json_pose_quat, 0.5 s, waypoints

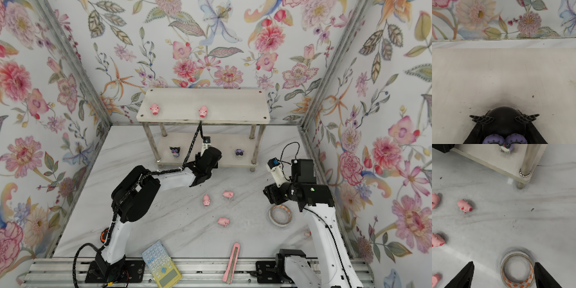R 245 -271 173, 51 24 -83, 42 -91 0, 65. L 474 -17 87, 88 -4 -47, -4 -100 0, 40. Camera -125 -57 876, 64 0 -77, 0 -100 0
{"right": {"position": [0.245, -0.271, 0.173], "rotation": [0.064, -0.934, -0.204, -0.287], "gripper": 0.065}, "left": {"position": [0.474, -0.017, 0.087], "rotation": [0.011, 0.858, -0.018, 0.513], "gripper": 0.040}}

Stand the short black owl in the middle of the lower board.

{"right": {"gripper": 0.066}, "left": {"position": [0.476, -0.015, 0.090], "rotation": [0.007, 0.852, -0.005, 0.524], "gripper": 0.035}}
